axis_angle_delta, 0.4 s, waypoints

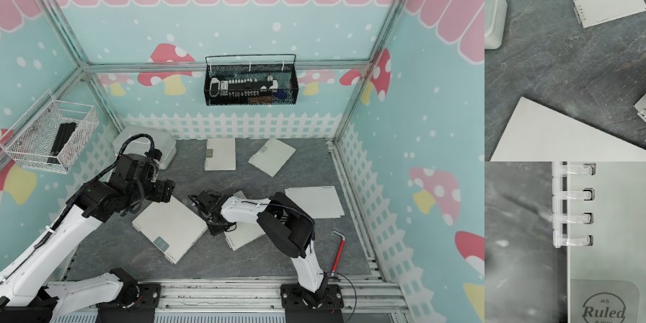R 243 15 14, 20 10 -97, 47 -88 0, 0. L 278 193 276, 68 -10 -72, -23 -97 -8, 85. Camera -130 -79 882, 64 1 -77, 0 -100 -1

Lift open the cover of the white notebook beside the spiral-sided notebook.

right position: 1.8 -4.5 5.7; rotation: 0.96 0.26 -0.10 10.5; gripper: 5.4
left position: -0.1 -0.2 0.3; rotation: -0.99 -0.10 0.08 1.3; gripper: 8.6
